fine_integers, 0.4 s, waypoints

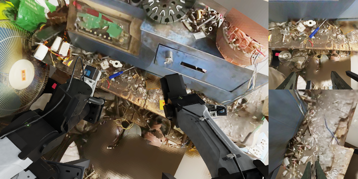R 292 -221 42, 26 -52 -81, -96 -17 -20, 10. L 259 117 138, 57 -13 -81, -23 -97 0, 63. Camera 135 -30 708, 28 5 -96, 16 -99 0
29212,-22087,4160,20830,-18642,8332,1011,25943,11749,13802,29044,-3313,9377,6270

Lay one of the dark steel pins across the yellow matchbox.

29403,-22398,2848,20072,-18975,8286,1044,25957,11742,13815,29032,-3285,9376,6362
